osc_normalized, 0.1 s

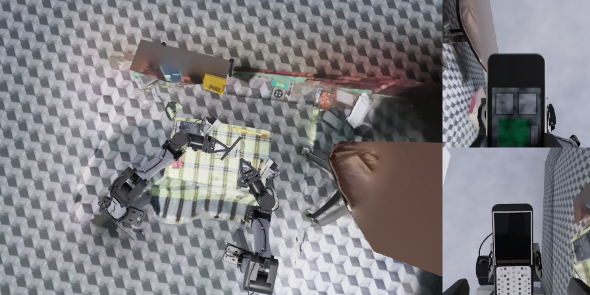R 415 -124 214, 65 76 1, 6 -4 -100, 83. L 440 -41 218, 13 -99 5, -8 4 100, 47. Camera 380 -46 1331, 5 2 -100, 35 -94 0

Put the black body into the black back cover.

[0.000, 0.000, 0.000, 0.000, 0.000, 0.000, -0.82, 0.000, 0.000, 0.000, 0.000, 0.000, 0.000, 0.09]
